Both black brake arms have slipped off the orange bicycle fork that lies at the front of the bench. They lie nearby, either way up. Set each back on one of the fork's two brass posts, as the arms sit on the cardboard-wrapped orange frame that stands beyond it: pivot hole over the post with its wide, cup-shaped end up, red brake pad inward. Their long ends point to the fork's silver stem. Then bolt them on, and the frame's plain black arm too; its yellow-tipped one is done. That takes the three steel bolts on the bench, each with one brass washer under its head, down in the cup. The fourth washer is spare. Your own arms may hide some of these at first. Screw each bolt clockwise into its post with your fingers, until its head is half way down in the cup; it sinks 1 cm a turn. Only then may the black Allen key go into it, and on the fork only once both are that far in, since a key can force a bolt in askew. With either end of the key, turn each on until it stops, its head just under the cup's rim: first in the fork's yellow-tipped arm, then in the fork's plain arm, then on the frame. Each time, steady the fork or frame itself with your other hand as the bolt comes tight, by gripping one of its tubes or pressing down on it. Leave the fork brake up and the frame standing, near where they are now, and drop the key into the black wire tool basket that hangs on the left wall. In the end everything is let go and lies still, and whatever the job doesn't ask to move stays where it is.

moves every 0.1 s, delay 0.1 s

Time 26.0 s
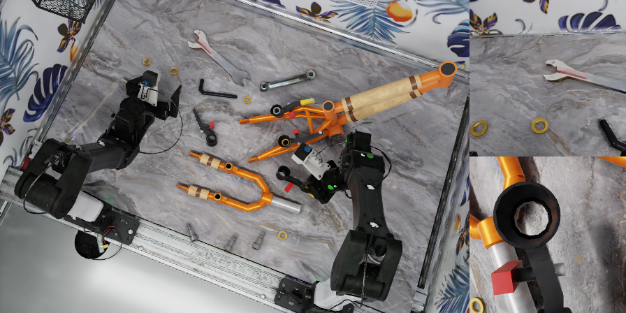C576 R549779297448585500561537570011 L455770368532533589594503465094

R469478517518495493490
R470478521519496493490
R472480520518496493490
R470478522519496493490
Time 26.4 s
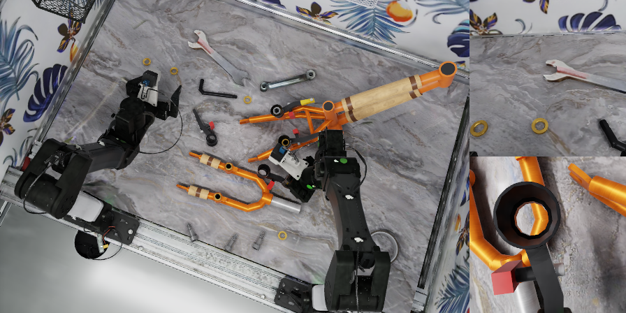C576 R535775300453588507554523581011 L455770368532533589594503465094

R469477523520496492490
R471476524521496493490
R471476525521496493490
R475477526520498494490
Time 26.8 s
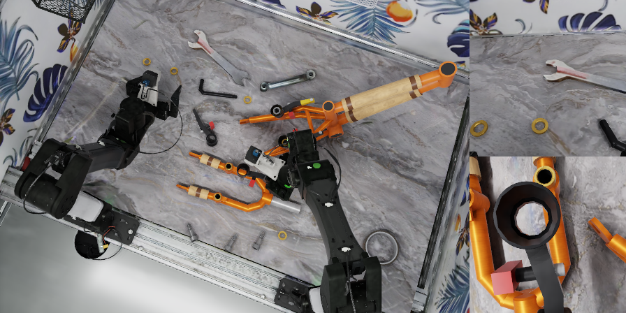C576 R523773302458590513546509588011 L455770368532533589594503465094

R479477526518499495490
R486484525514500497490
R492489525511502498490
R496494523509502498490
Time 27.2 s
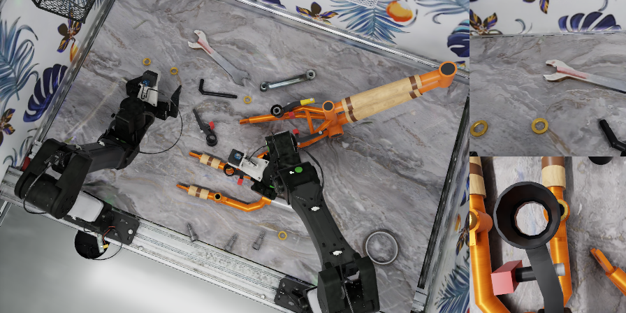C576 R516772303462591518540499591011 L455770368532533589594503465094

R497497520506502498490
R498496519506502499490
R498495518506503500490
R498494518506503500490
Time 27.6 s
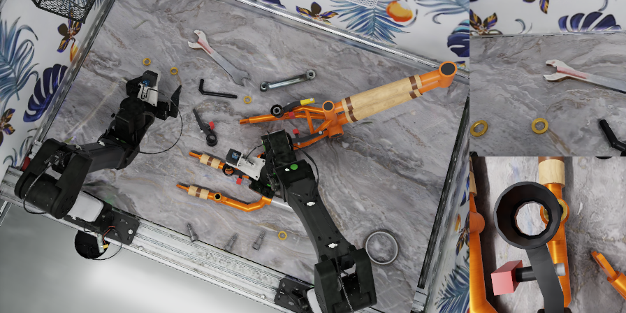C576 R516775304464592516540500592011 L455770368532533589594503465094

R498495518505502500490
R498496516504502500490
R498494517505502500490
R498490516506502501490
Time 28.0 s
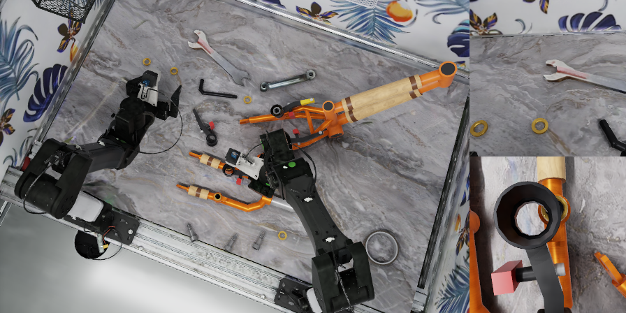C576 R516778304465593514541501591011 L455770368532533589594503465094

R498487517507502501490
R498486517508502501490
R498486517508502501490
R498486517507502501490
R498486517507502501490
R498486517507502501490
R498487516507502501490
R498487516507502501490
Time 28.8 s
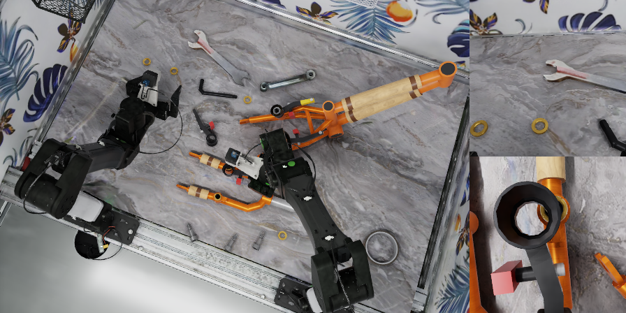C576 R516778305465593514541501591011 L455770368532533589594503465094

R499489514506502501490
R499491512506502500490
R499491512505502500490
R499491511505502501490
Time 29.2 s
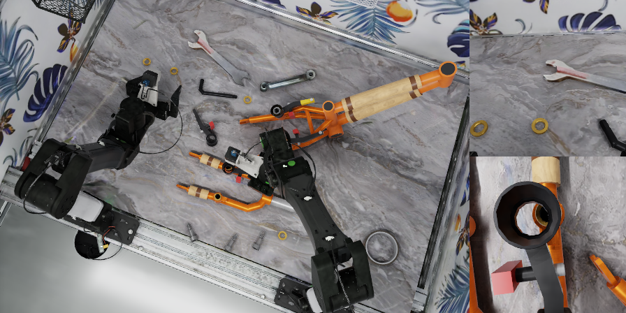C576 R516778306465592515541500591011 L455770368532533589594503465094

R499491511505501501490
R499491511505501501490
R499491511505501501490
R499491511505501501490
R499491511505501501490
R499492510505501501490
R500494507504501500490
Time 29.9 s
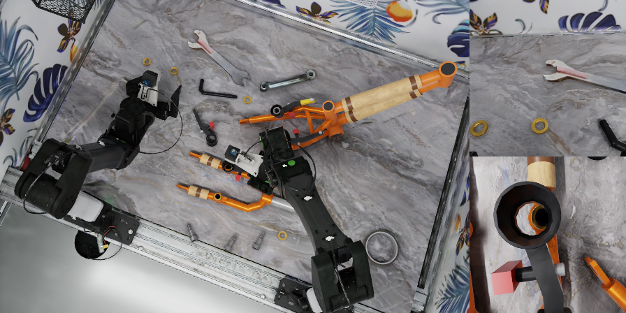C576 R516777307465592517541499591011 L455770368532533589594503465094

R501496504
R501496503
R501496502
R500496502
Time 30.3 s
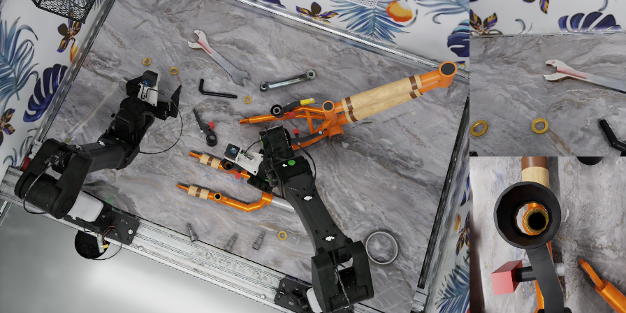C576 R515776308465592519542497591011 L455770368532533589594503465094

R500496502
R500496502
R500496502
R500496502
R500496502
R500497501
R500497501
R500497500
R500497500
R500497500
R500497500
R500497500
R500497500
R500497500
R500498500
R500498500
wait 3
R499500500500501500490
R498501499
R498504499499501500490
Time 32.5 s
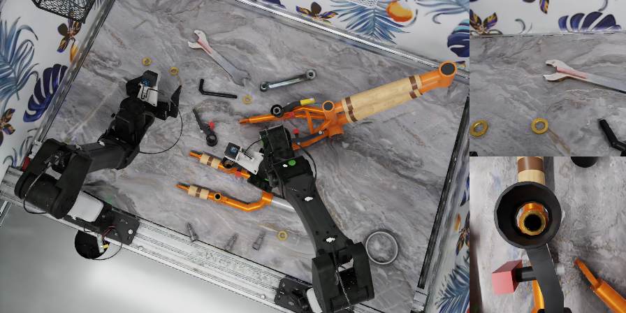C576 R516775308465592520542496591011 L455770368532533589594503465094

R498506498498501500490
R499509498
R500511497496500499490
R500511497496500499490
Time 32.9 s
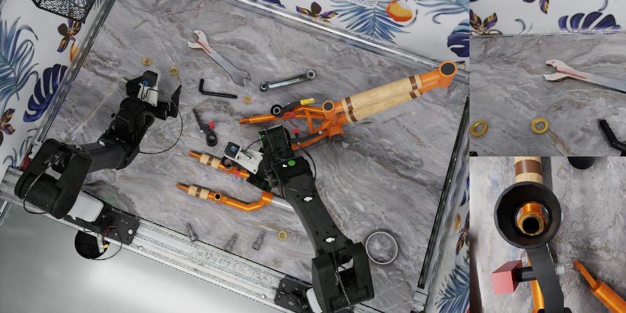C576 R515775309465591521543496590011 L455770368532533589594503465094

R500511496496500499490
R500512496496500499490
R500511496496500499490
R500512496496500499490
R500511496496499499490
R500511496496499499490
R500511496496499499490
R500511496496499499490
R500511496496499499490
R500511496496499499490
R500509496497500499490
R500505497
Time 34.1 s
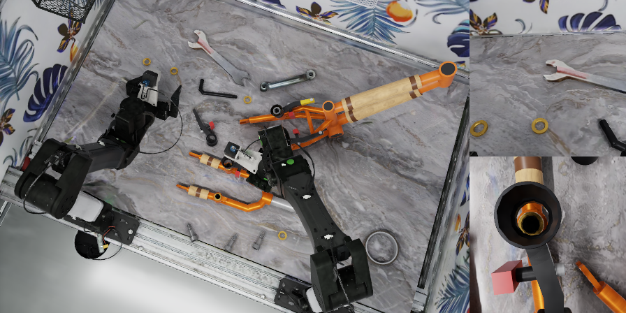C576 R515777309466592519544497590011 L455770368532533589594503465094

R500502497
R500502497
R500503497
R500502497
R500502497
R500502497
R500502497
R500502497
R500502497
R500502498
R500502498
R501502498
R501502498
R501502498
R501502498
R501502498
R501502498
R501499499500500500490
R502497499
R502495500502500500490
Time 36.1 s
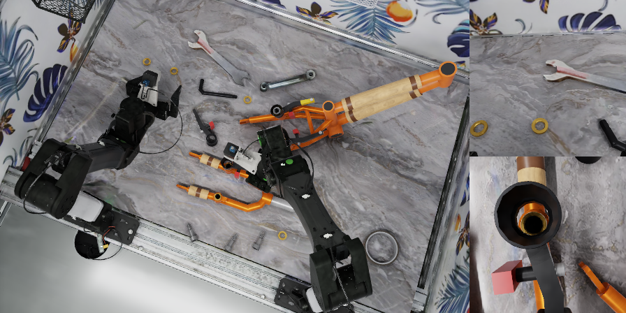C576 R515778308466592518543498590011 L455770368532533589594503465094

R502492501
R502495501
R502497501501500500490
R502500500
R502502500500500500490
R502502500
R502502501
R502501501
R502502501
R502501501
R502501501
R502501501
R502502501
R502502501
R502501501
R502501501
R502501501
R502501501
R502501501
R502501501
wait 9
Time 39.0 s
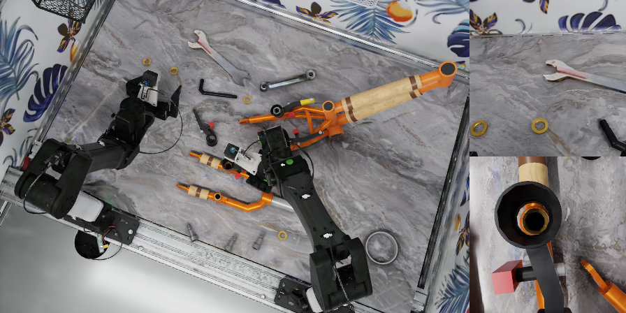C576 R515778308466592518543498590011 L455770368532533589594503465094

hold
R499501499
R499502499499500500490
R499504499
R499505499498500499490
R499507499
R500507499497500499490
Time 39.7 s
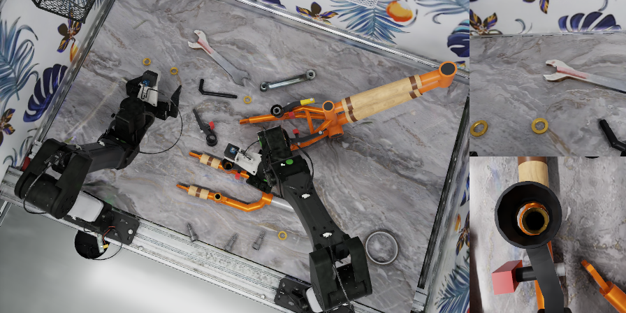C576 R515779308466593517543499590011 L455770368532533589594503465094

R500507499
R499506499
R499507498
R500508498
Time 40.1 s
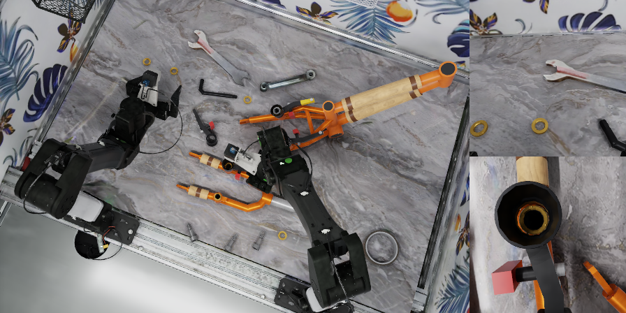C576 R515781308467593516543500590011 L455770368532533589594503465094

R500509498
R499508498
R499506498
R499505498
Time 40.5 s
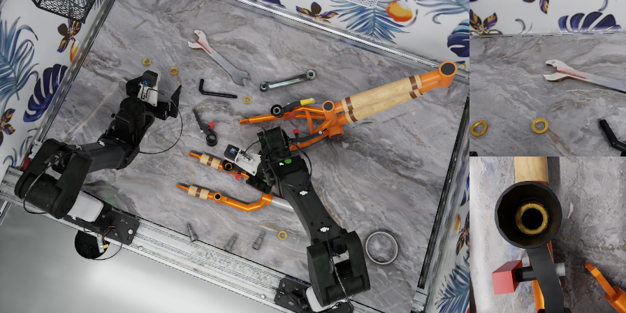C576 R515782308467593516543500590011 L455770368532533589594503465094

R500505498
R500505498
R500505498
R499505498
R499505498
R500505499
R501505499
R501505499
R501505499
R500505499
R500504498
R500504499498501499516 L502500498496499499460
R501504499498501499516 L505501495493498497460
R502500499499501499513 L509500491486495495460
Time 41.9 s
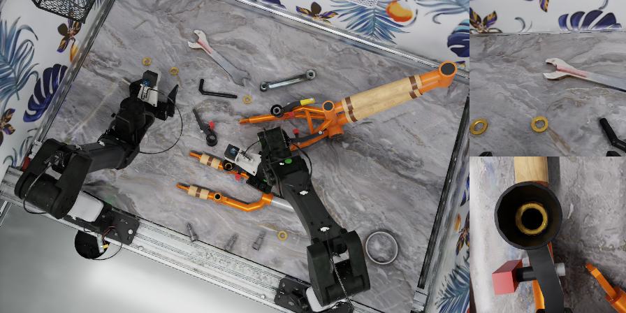C576 R515782308466593516543500590013 L455770368532534588594503465075

R502492499 L513497489481493492471
R503481498 L513497487477490492481
R504470497 L510505484474487493495
R508461496501501501514 L508513480471485496500
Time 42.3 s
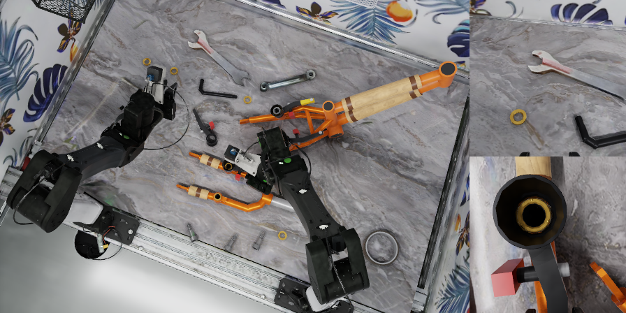C576 R516784307467593514543502590026 L461767365532545583595490469026

R511453497504501503514 L506516477470484498500
R522456491507501506508 L503513478473483499500
R530463484509501510500 L501512478475482501500
R530472481509500511500 L498514480479484503500
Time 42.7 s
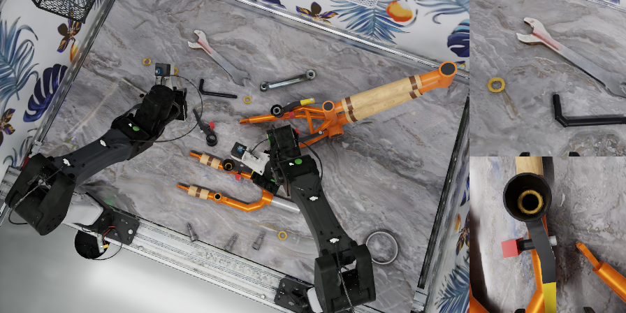C576 R521774306465592518546500589039 L467767361527562573596479483026

R517482485506498508500 L500516478478482505500
R501487494504496505500 L502515477478479506500
R493491497503496504500 L506511475479477508500
R494492497502497503500 L505509473480475510500
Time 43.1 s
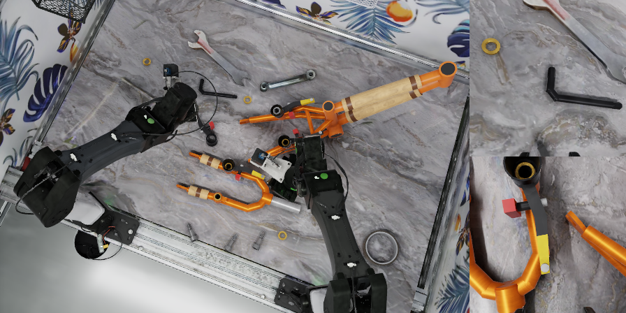C576 R529770303460589523547498588039 L473769356517576563597477500026

R495492497502498502500 L502510471483473514500
R496492498 L498510470486472516500
R496492498 L490509476490477515500
R496492498 L484511481493479515500
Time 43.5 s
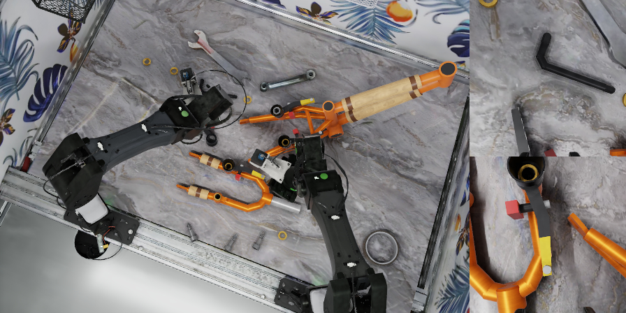C576 R528770303459588523547498588039 L482771349501586552596485522026

R496492497 L483511486495481515500
R496492497 L485509492497485513500
R496492497 L484509496499491511500
R496492497 L482508499500494509500
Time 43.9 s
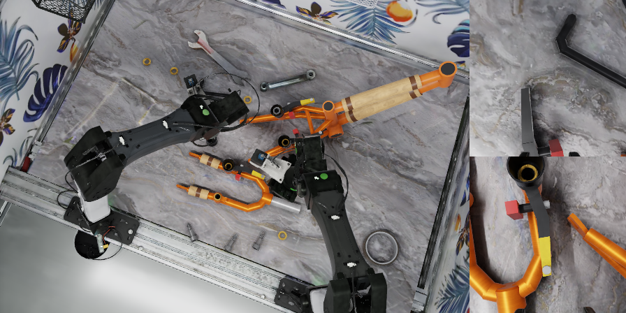C576 R528770303459588523547498588039 L483774346488588546593493537026

R496492497 L483508502500496508500
R496492497 L484511502500497508500
R496492498 L484512502500498508500
R496492498 L483513503500498508500
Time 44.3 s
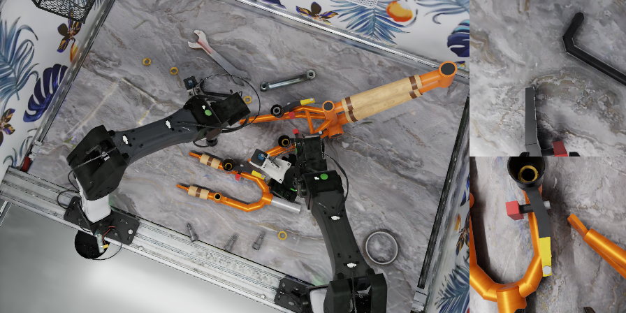C576 R528770303459588523547498588039 L482775346486588546592495539026

R497493498 L482513504500498508500
R496493498 L483512504499498508500
R496493498 L483509503499498508500
R497493498 L484507501499499508500
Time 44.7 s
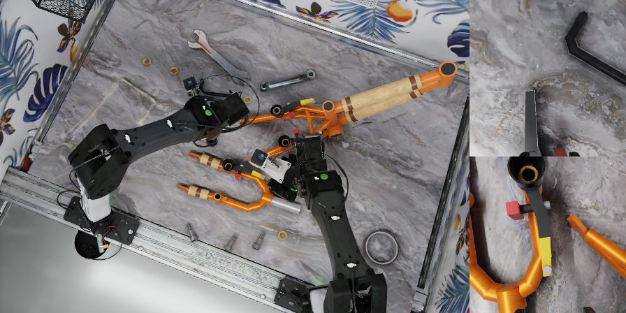C576 R528770303459588523547498588039 L482777346485588546592495540026

R496493498 L485506501500499507500
R497493498 L485505500500499507500
R497493498 L484505500499499508500
R497493498 L484504500499499508500
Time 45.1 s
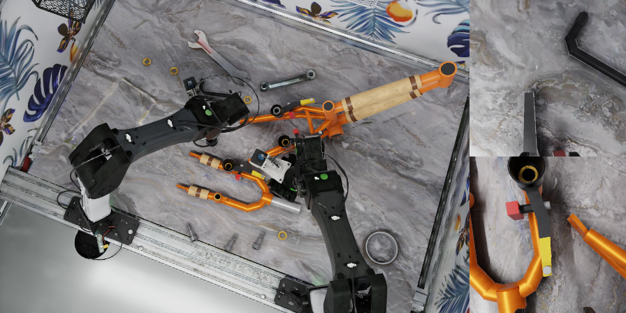C576 R528770303459588523547498588039 L482778347485588546592494540026

R497493498 L484504500499499508500
R497493498 L484504500499499508500
R497493498 L484504500499499508500
R497495498 L484504500499499508500
R498498498 L486504500499499507500
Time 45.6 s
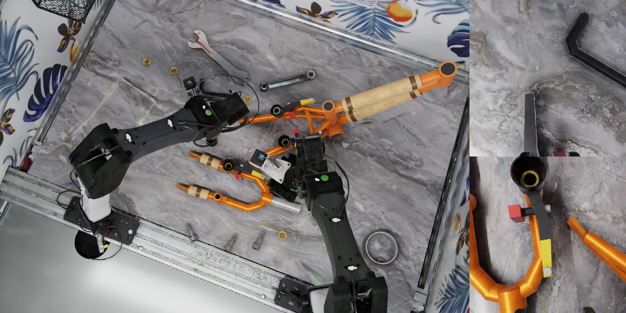C576 R528769303458587525546497589039 L482778347485588546591495540026

R499499498 L489504499499500506500
L493502498500500504500
L495501498
L495502498
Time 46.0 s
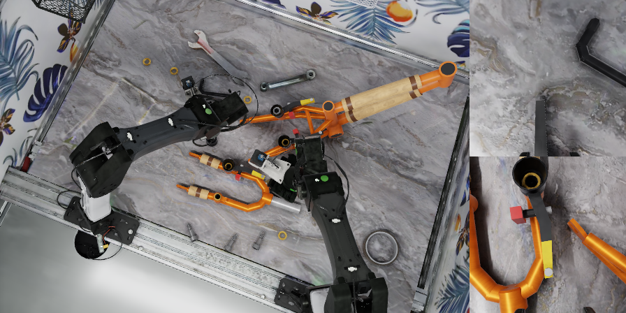C576 R527768303458587525546497589039 L479779348481587546591498541026

L496502498
L496502498
L497501498
L497501498
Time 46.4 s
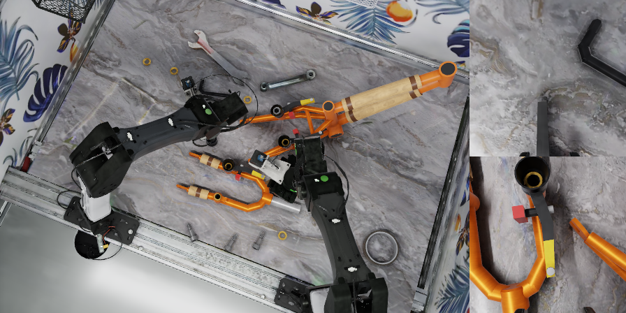C576 R527768302458587524546498589039 L479779348481587546591499541026

L497501498
L497501498
L497501498
L497501498
L498501498
hold
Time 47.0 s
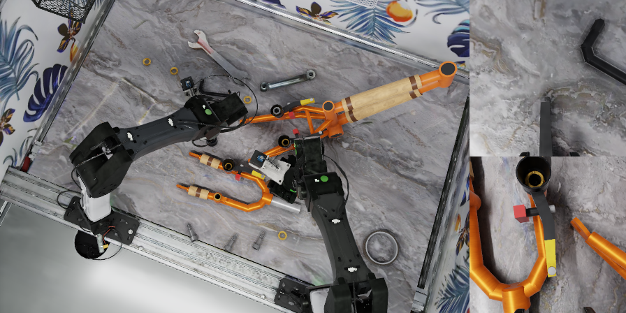C576 R527768302458587524546498589039 L478779347480587546591500541026

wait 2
L500504502
L499508504
L498515507499499499500
L497518510
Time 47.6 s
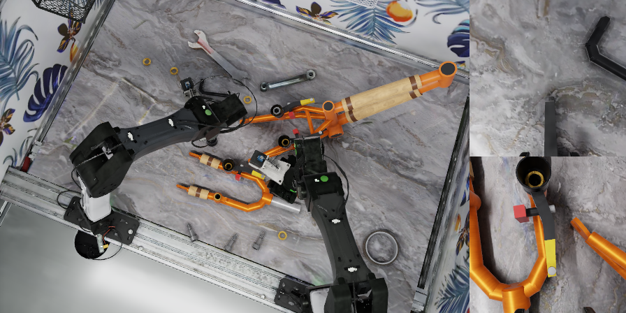C576 R527768302458587524546498589039 L477780347479587545591501541026

L498518512
L501515511
L504512510501500497500
L504511508501500497500
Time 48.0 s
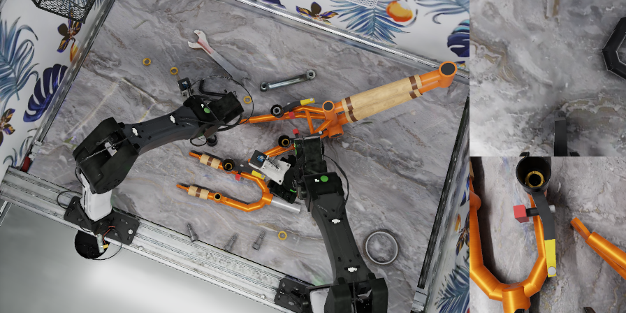C576 R527768302458587524546498589039 L475785349476587544591504542026

L503510507500500497500
L502509508
L502509508
L503509507
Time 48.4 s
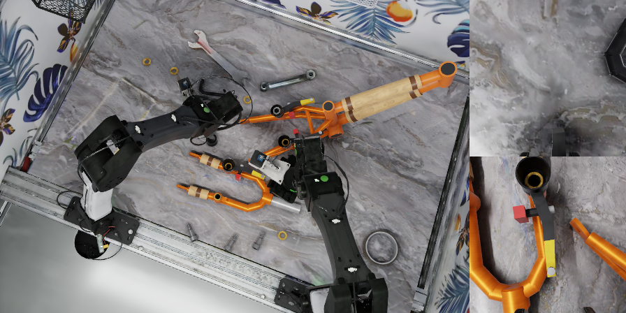C576 R527768302458587524546498589039 L474788350477587544591503542026

L504507505
L504504503
L504503503500500497500
L503502502
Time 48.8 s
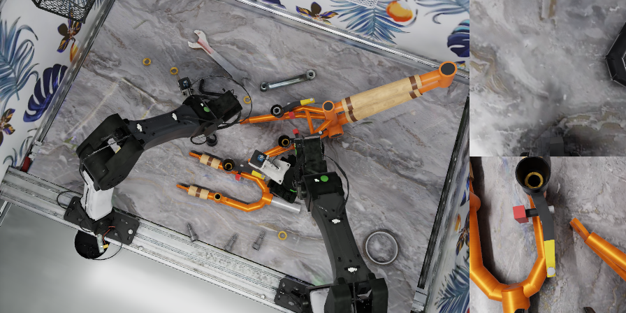C576 R527768302458587524546498589039 L474790351477587544591503542026

L503502502
L503502502
L504501503
L504501503
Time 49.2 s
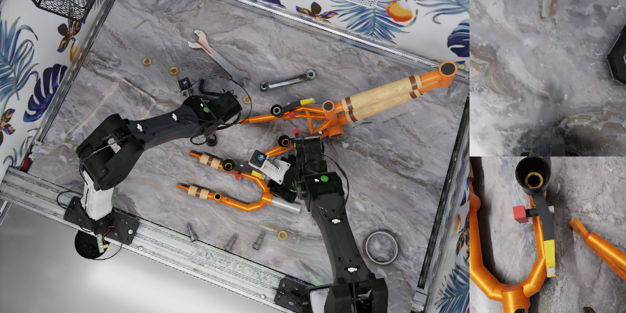C576 R527768302458587524546498589039 L474790351477587544591503542026

L504501503
L504501503
L504501503
L503501502
L503501501
L503501500
L502501499
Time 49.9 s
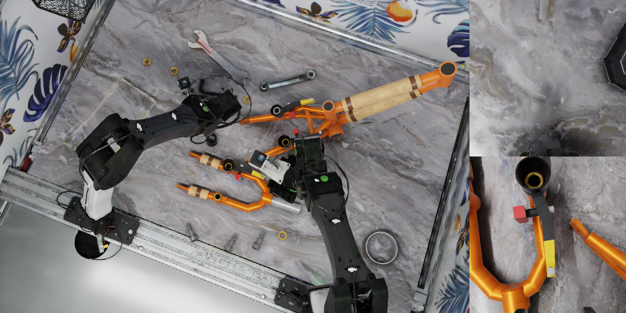C576 R527768302458587524546498589039 L474790352478587545591501542026

L502501499
L502501499
L502501499
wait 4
L501500500500500500474
